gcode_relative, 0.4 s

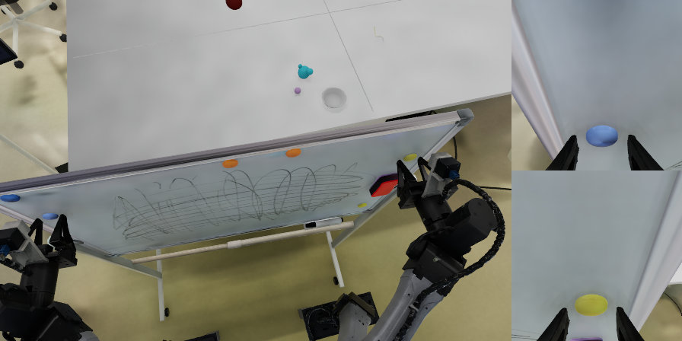R 279 -396 488, 98 -8 -17, -8 -100 0, 45. L 328 370 490, 98 -7 -17, -7 -100 2, 46. Camera 74 5 1142, 38 -9 -92, -23 -97 0

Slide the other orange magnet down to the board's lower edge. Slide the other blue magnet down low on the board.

T1 G91 G1 X-30.8 Y27.0 Z11.5 A-0.1 B-0.3 C0.1 S46.5
T2 G91 G1 X-16.4 Y0.4 Z2.1 A0.0 B-0.1 C0.1 S47.1
